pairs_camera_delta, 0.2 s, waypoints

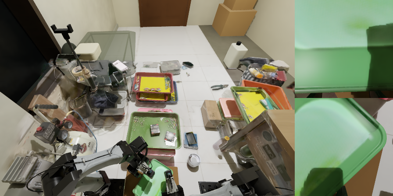R 111 471 654, -10 19 98, 98 -17 14, 0. L -23 407 707, 40 76 51, -57 64 -51, 61. Camera 1041, -3 -65 -76

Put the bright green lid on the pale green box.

R: position x=-9 y=-17 z=+13 rotation rx=+8.0 ry=-1.2 rz=+4.5 | L: position x=+1 y=+21 z=-5 rotation rx=-4.1 ry=+2.1 rz=-1.0 grip=-1
